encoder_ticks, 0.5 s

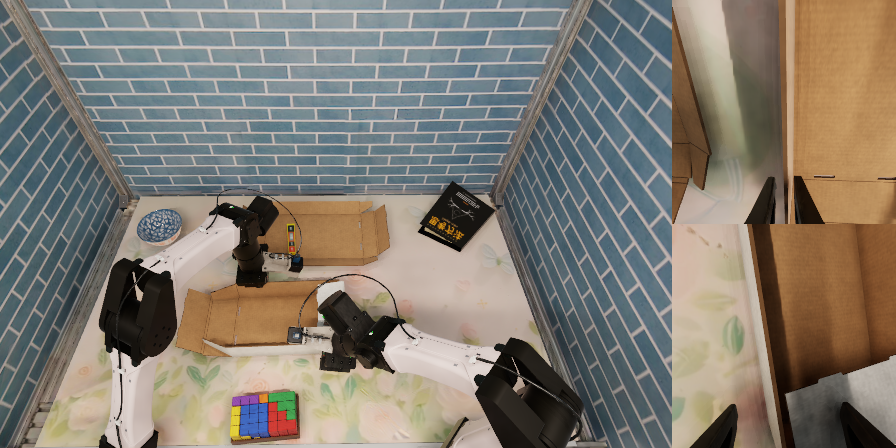R joints 48 83 44 -18 0 -41, 235 -49 63, 36 40 -84, 93 -11 35, 70. L joints -26 123 104 -67 1 62, 387 116 68, 5 -4 -100, -100 -3 -5, 14. Camera -119 -62 895, 64 -1 -77, -1 -100 0
2589,2995,2546,1845,2053,1579,70,1752,3450,3232,1282,2054,2757,14

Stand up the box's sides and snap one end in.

2587,3000,2544,1828,2048,1574,71,1752,3446,3232,1291,2061,2750,26
